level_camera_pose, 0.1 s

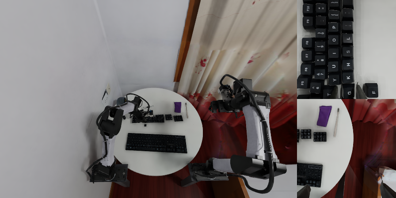R 396 564 405, -3 89 46, 100 1 4, 92. L -43 861 503, 49 87 -1, 2 -2 -100, 22. Camera 883, -1 76 65, 100 2 0
R599641351497589546600501504092 L489715376549587499502498400022

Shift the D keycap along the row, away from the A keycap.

L490708378551586505502504400021
